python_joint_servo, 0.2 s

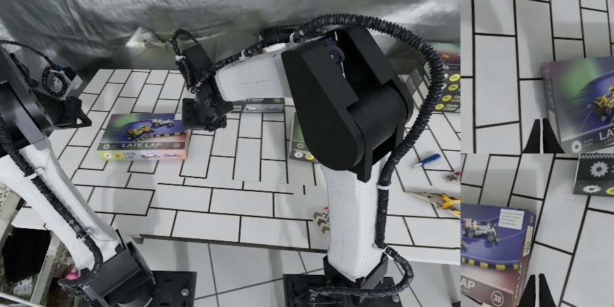R joints 39 112 79 -24 2 30, 383 110 71, 44 31 -84, 20 -95 -25, 4. L joints 41 115 88 -50 30 39, 379 404 78, 47 -25 -85, -10 -97 23, 4. Camera -107 3 549, 63 3 -77, 3 -100 -2
right.servo_j([0.677, 1.956, 1.374, -0.424, 0.029, 0.529])
right.gripper.move(0.004)
left.servo_j([0.708, 2.011, 1.533, -0.866, 0.517, 0.689])
left.gripper.move(0.004)

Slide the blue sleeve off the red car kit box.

right.servo_j([0.688, 1.985, 1.334, -0.348, 0.059, 0.565])
left.servo_j([0.717, 2.048, 1.472, -0.808, 0.555, 0.713])
left.gripper.move(0.003)
